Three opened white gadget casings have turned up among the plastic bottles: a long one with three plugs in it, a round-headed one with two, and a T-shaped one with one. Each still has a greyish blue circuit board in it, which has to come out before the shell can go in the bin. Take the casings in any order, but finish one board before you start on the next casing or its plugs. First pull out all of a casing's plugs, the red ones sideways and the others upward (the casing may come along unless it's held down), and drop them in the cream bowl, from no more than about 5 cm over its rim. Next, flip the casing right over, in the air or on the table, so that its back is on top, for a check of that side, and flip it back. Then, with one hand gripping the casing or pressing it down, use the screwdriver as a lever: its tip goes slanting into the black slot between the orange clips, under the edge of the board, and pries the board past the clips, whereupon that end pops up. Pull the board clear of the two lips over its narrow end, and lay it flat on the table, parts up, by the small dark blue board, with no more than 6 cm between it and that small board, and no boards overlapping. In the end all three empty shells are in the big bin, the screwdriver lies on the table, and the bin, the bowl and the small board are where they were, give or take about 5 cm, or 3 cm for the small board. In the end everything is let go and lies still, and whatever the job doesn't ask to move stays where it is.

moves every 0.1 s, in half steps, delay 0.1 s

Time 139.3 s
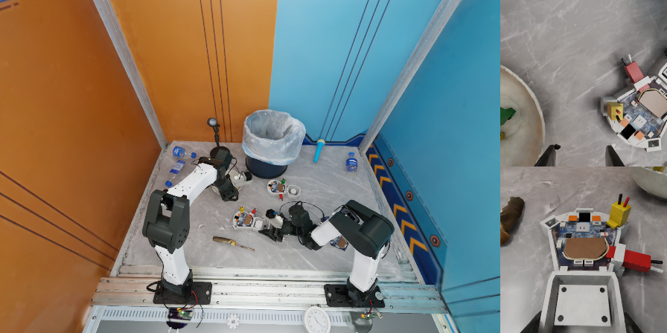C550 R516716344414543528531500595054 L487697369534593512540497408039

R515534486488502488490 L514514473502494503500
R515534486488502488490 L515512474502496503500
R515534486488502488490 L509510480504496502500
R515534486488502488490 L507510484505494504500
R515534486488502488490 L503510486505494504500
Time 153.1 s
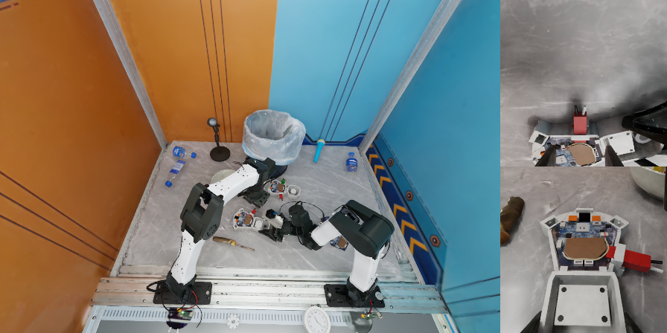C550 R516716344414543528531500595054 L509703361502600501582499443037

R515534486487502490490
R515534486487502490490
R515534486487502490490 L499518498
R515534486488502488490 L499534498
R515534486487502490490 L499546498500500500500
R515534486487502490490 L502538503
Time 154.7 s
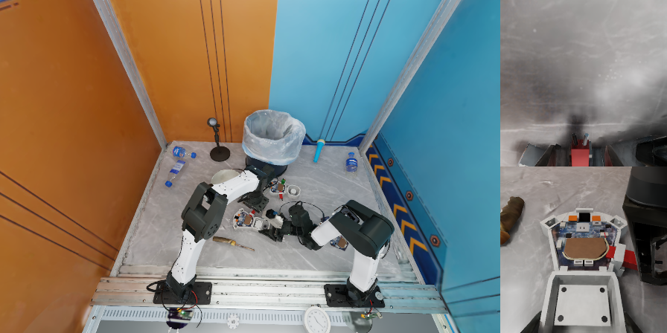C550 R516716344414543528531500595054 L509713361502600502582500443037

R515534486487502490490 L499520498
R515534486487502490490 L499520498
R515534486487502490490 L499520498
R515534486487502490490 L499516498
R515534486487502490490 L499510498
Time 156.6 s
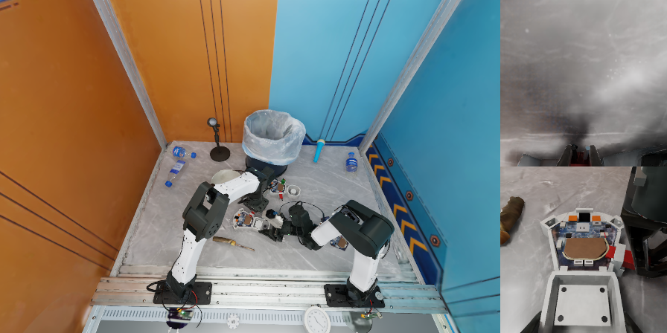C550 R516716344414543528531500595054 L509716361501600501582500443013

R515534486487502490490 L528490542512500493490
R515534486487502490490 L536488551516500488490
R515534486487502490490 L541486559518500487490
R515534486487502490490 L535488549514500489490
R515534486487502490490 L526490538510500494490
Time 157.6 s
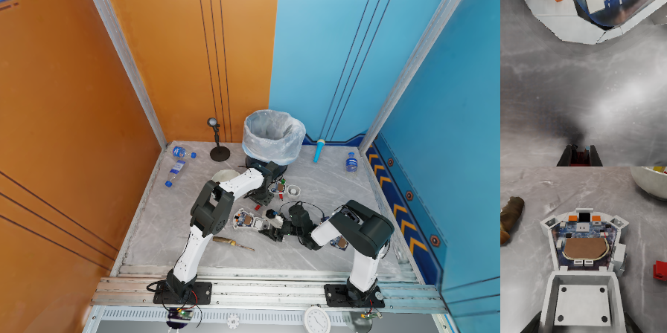C550 R516716344414543528531500595054 L516716370505600507582500443013

R515534486487502490490 L508488516
R515534486487502490490 L503490512
R515534486487502490490 L501490509
R515534486487502490490 L501490509
R515534486487502490490 L501490509
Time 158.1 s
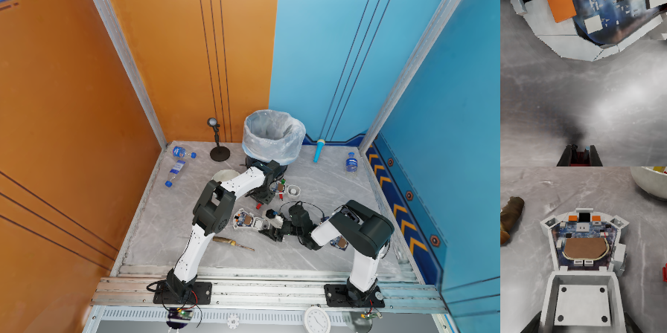C550 R516716344414543528531500595054 L517716372505600507582500443013

R515534486487502490490 L501490509
R515534486487502490490 L502492508
R515534486487502490490 L503494505
R515534486487502490490
R515534486487502490490
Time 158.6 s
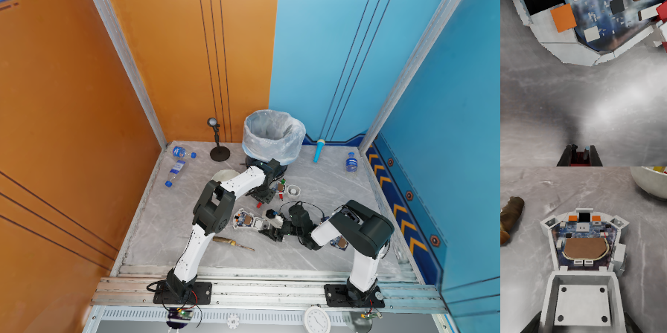C550 R516716344414543528531500595054 L518714372506600508582500443013

R515534486487502490490
R515534486487502490490
R515534486487502490490
R515534486487502490490 L493468504503500498490
R515534486487502490490 L488438507507500496490
R515534486487502490490 L467426523514502489490
R515534486487502490490 L448416537525504480490
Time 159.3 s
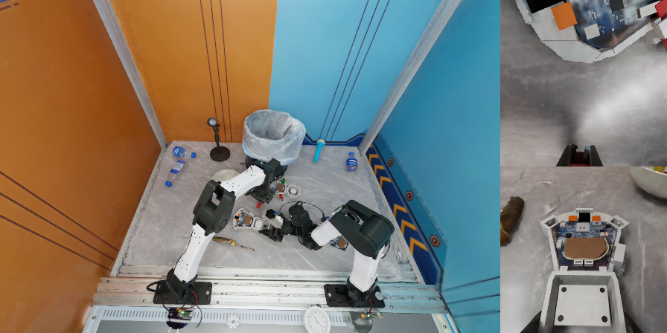C550 R516716344414543528531500595054 L517713372505600508582500442013

R515534486487502490490 L441418538529504478490
R515534486487502490490 L444420546533506473490
R515534486487502490490 L454426552538510470490
R515534486487502490490 L462440545533512470490
R515534486487502490490 L458440549535512469490
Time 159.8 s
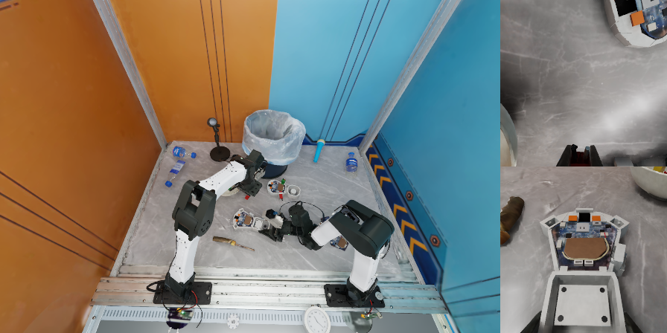C550 R516716344414543528531500595054 L503704378513597520582501442013

R515534486487502490490 L456436558540514466490
R515534486487502490490 L463440551538514470490
R515534486487502490490 L460446553539514469490
R515534486487502490490 L460454557541514470490
R515534486487502490490 L468460548535514474490
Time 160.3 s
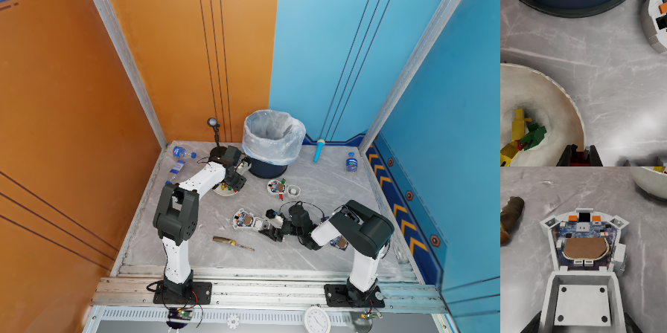C550 R516716344414543528531500595054 L490701386526591532580499440013

R515534486487502490490 L461466552535512474490
R515534486487502490490 L466468551536514475490
R515534486487502490490 L468472548535514476490
R515534486487502490490 L484466538531512481490
R515534486487502490490 L493466535529512482490
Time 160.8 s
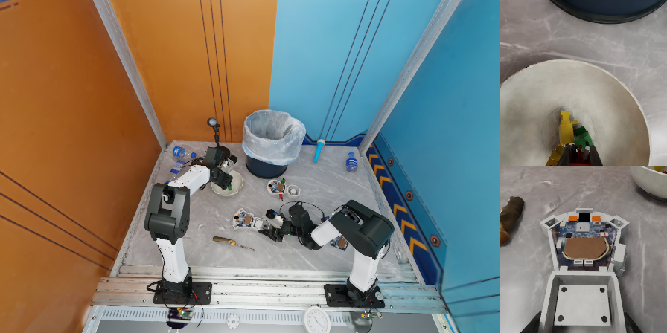C550 R516716344414543528531500595054 L477703393535584541579498438013

R515534486487502490490 L494472529527512483490
R515534486487502490490 L492478526523510484490
R515534486487502490490 L487482524521508485490
R515534486487502490490 L491482524519508486490
R515534486487502490490 L497488518516508488490
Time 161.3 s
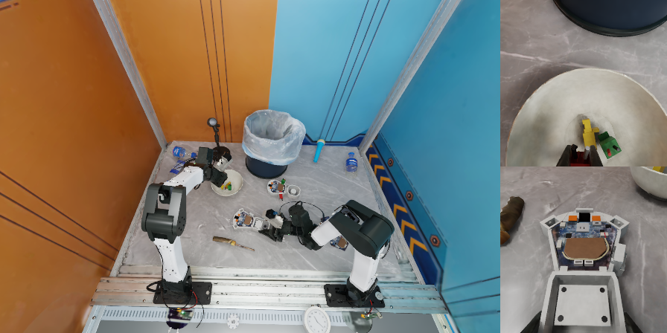C550 R516716344414543528531500595054 L473702398540579547577499436013

R515534486487502490490 L498492515514508489490
R515534486487502490490 L497496514514508489490
R515534486487502490490 L497498514513508490490
R515534486487502490490 L500496512513506490490
R515534486487502490490 L505494509511506491490
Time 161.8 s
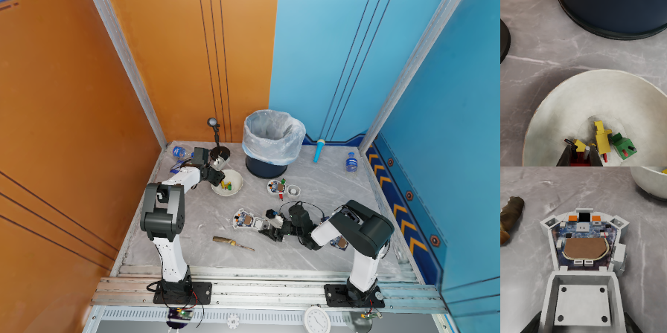C550 R516716344414543528531500595054 L471703400542576549576499436013

R515534486487502490490 L509490506511506491490
R515534486487502490490 L509490506509506492490
R515534486487502490490 L508490505509506492490
R515534486487502490490 L508490505509506492490
R515534486487502490490 L505492504509504495490
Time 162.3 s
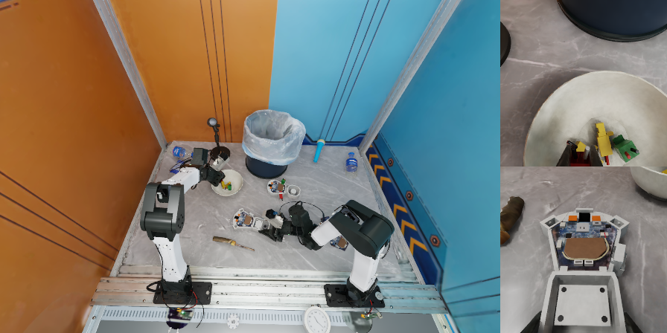C550 R516716344414543528531500595054 L471703400544574550576499435013

R515534486487502490490 L505490504507502496490
R515534486487502490490 L503490505505502497490
R515534486487502490490 L502490503
R515534486487502490490 L499492503
R515534486487502490490 L498496501
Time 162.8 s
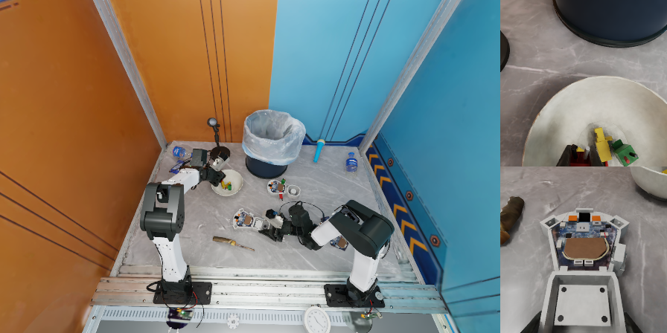C550 R516716344414543528531500595054 L472702401547572551574499433013

R515534486487502490490 L497496499
R515534486487502490490
R515534486487502490490
R515534486487502490490
R515534486487502490490
R515534486487502490490
R515534486487502490490
R515534486487502490490
R515534486487502490490
R515534486487502490490
R515534486487502490490
R515534486487502490490
R507506493493500493490 L500498500500500500526
R500480500498500497490 L500496500500500500526
R500450500503498498490 L500496500500500500519
R501424502508498502490
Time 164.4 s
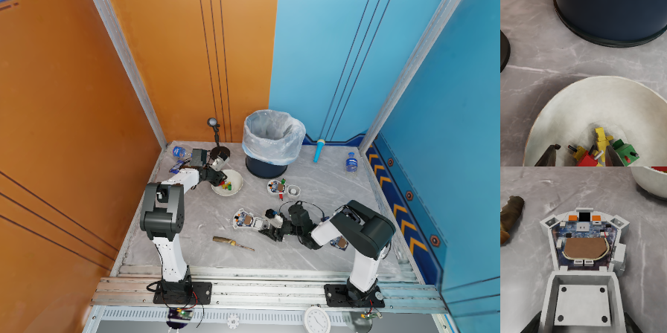C550 R517715344415545527531500595054 L471702401547572551574499433038

R499426503510498505490
R494404513522496512490 L502486487501512502500
R488378526534492521490 L502476473503522501500
R484362531541492524490 L505472466502528499500
R480340540551490530490 L511480449502534499500
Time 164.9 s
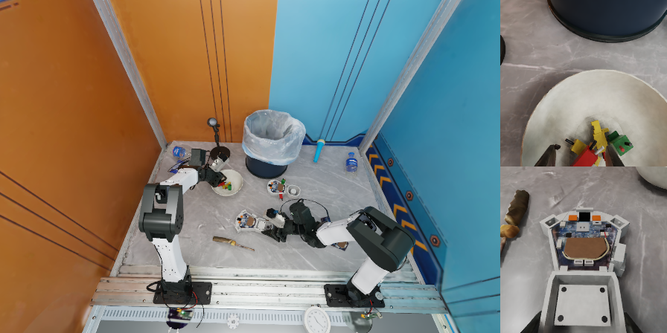C550 R520712342418551526531501595054 L471701398549572549571499430038

R475352539548490532490 L513490459501526497500
R473340545551488534490 L516502441499530498500
R473360536546488533490 L512512450496522498500
R474348535550486535490 L509522438494524499500
R473358528546486533490 L509520457494518499500
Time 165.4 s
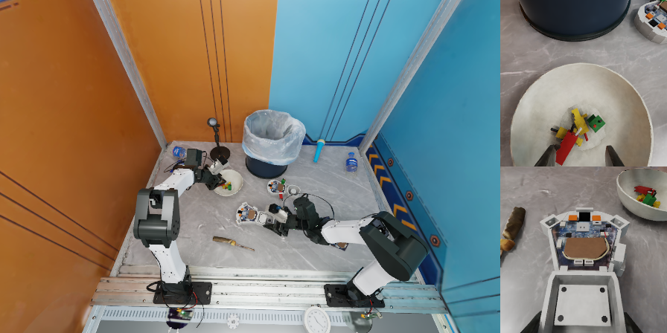C550 R520703346417547530530491595054 L472697391556571543559502420038

R473334533553484536490 L510522440494524499500
R474342530550484535490 L510516452493518497500
R475354525544486534490 L508516460493514497500
R475342525550484535490 L511516449495520496500
R478354521546484533490 L509518454493516497500
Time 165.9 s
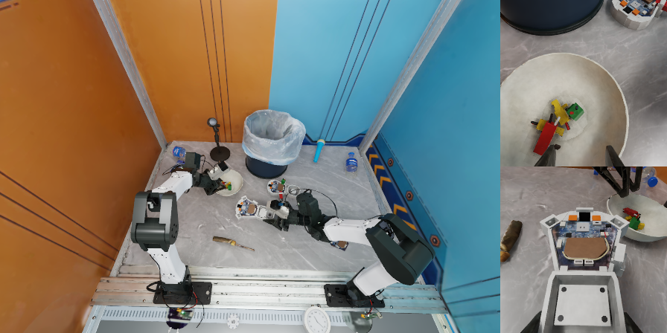C550 R520697349415541532528484595054 L472698385559571537551502414038

R478356521546486533490 L508516460493512497500
R479344523550486535490 L509514454493516497500
R478352518546486533490 L508516460493514497500
R478356518546488533490 L507516465492510495500
R481332523554486535490 L508520448492518495500
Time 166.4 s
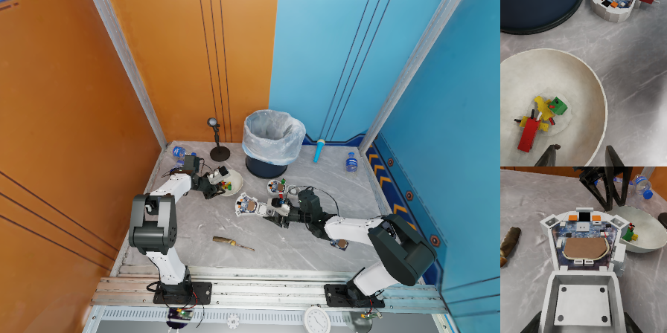C550 R520693350413537532526480594054 L473699380562571533544503410038

R482340520551486534490 L508518453492516495500
R481346519549486533490 L510518459491512496500
R484330519557486535490 L511516446491518496500
R483340515553486533490 L509518450491516496500
R485344514551488534490 L511516456491512496500
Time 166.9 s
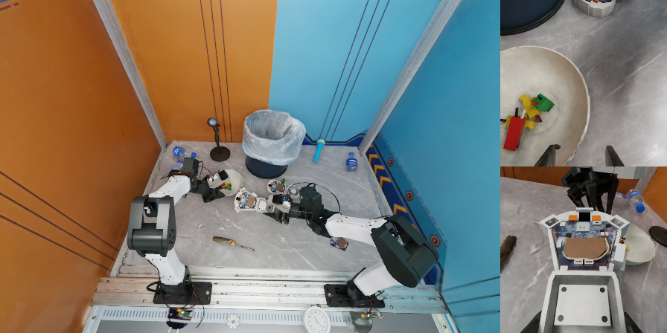C550 R519688353411533533525475593054 L473700374564572528537503407038

R485354509548488532490 L508514471492508495500
R487342513553486533490 L509516457491512496500
R487344513551486534490 L509518457490512495505
R487346513550488532490 L509516461490510495505
R488328515559486534490 L509518443490518495500
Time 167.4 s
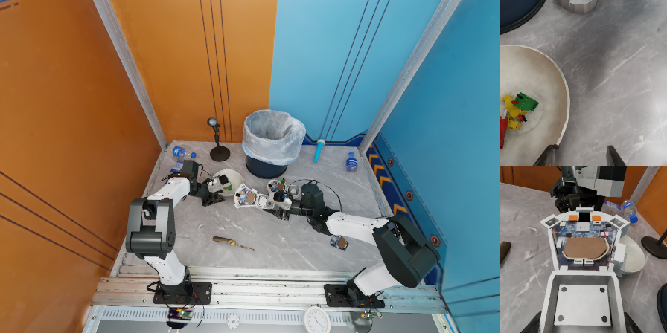C550 R519684355410528533524470592054 L473700370565572525532504405041

R490336511556486534490 L510518447490516495500
R489342509553488533490 L508516453490512495500
R490356504549488531490 L507512470490506495500
R493336507558486533490 L510516447490516495500
R493336507556486534490 L508518448488514496500
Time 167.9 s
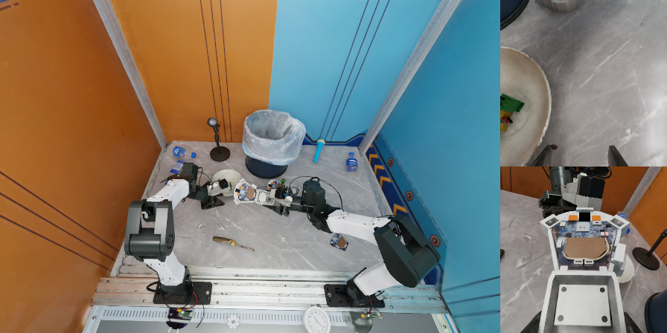C550 R519679356409524533524466591054 L474701366566572521525505403042

R493342507555488532490 L508516453488512496500
R493340504557488531490 L509516450488514496500
R493352500551488530490 L511514456490512495500
R496328509562486532490 L511518430487520494500
R497336507559488532490 L510516440487516494500
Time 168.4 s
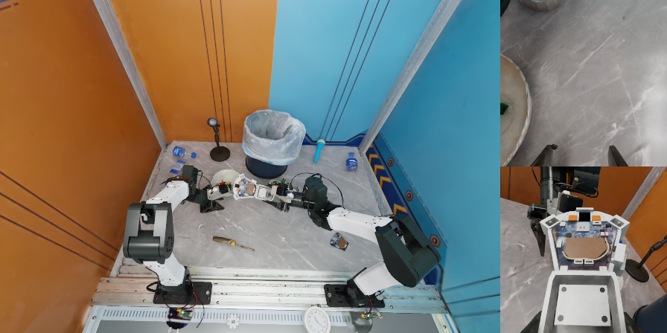C550 R518673359407517533524460588054 L474701361567572516518505402042

R499350503556488529490 L511516449487512494500
R499344503558486530490 L511516434487520494500
R500340504561486531490 L512518424487524494500
R500346504558488530490 L512516432487520494500
R501336506565486530490 L514516419487524494500
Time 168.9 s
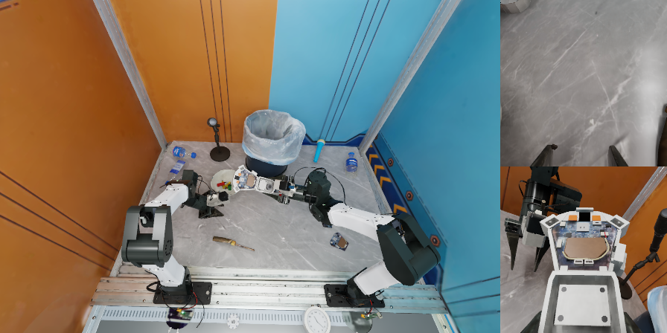C550 R518663362406508532524451584054 L474703354568573509507506400042

R504330507571484532490 L514518404487532494500
R504342502565486530490 L515516413485526495500
R507354493561488526490 L513512429485520495500
R508348490566488527490 L513512426485522495500
R509330499575486531490 L516516411483528496500
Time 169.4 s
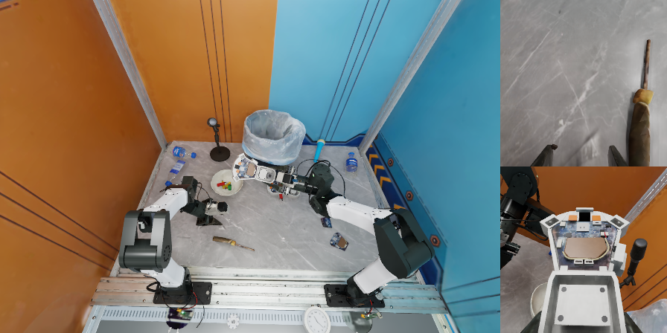C550 R518653366404496528525441577054 L474704345569573501494507400042

R512342500569488528490 L515516421481522495500
R515362486560492524490 L511512437481516495500
R517360482562490525490 L508512441482514497500
R515344491572488529490 L510512433482518497500
R516354492566490527490 L510512435482514497500
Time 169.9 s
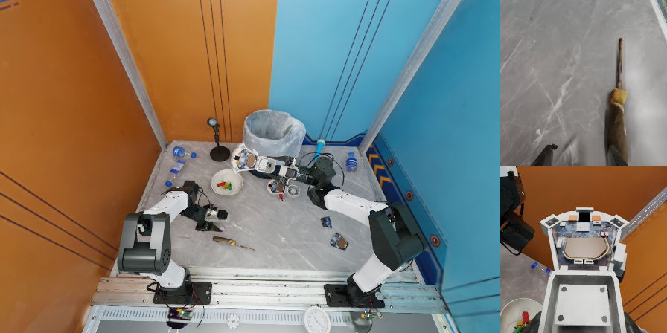C550 R517643371404485522526430566054 L475705338569572494484507402042

R521348489570490530490 L509510443480512498500
R523346484574488529490 L508510448480510498500
R522340486577486530490 L507510454480508498500
R525348483574488529490 L506512456480506498500
R528364473566490527490 L505510459480504498500
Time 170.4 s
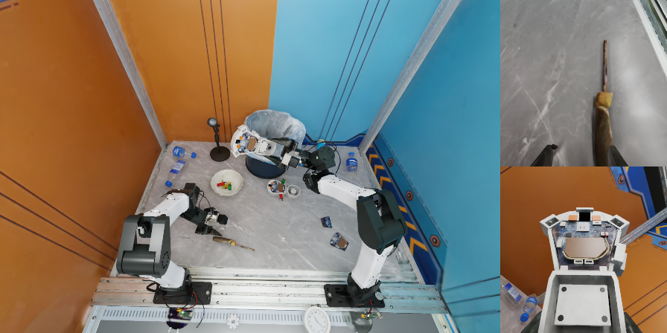C550 R517628379405469511532418547054 L476705334569572491478508403042

R526390463553492521490 L506510461478502499500
R525404461546494518490 L505510462479502501500
R525410464543494516490 L505510462479502501500
R524412471541496517490 L503508467481502500500
R525418473538496516490 L503506477486500499500
